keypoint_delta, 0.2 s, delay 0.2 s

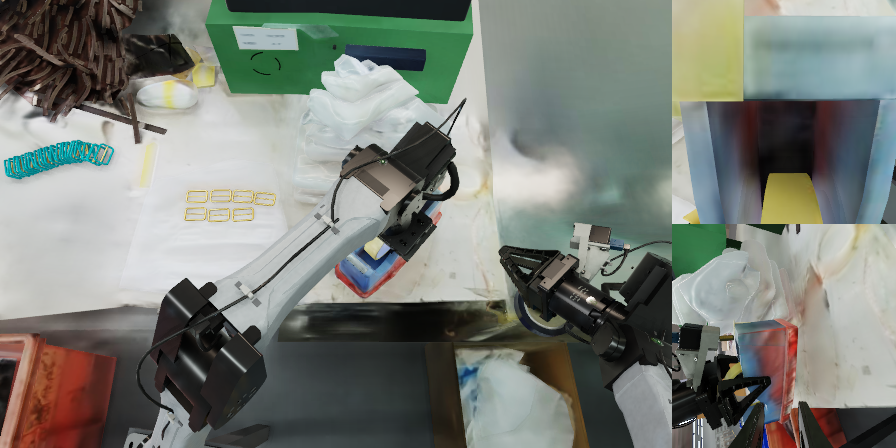R 259 589 195, -56 43 71, 39 89 -23, 26. L 96 623 255, 19 97 17, 74 -3 -68, 66. Camera 743, 0 92 39, 100 0 0

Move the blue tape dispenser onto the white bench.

R507527501468467474463462497 L548539514459504526520499472
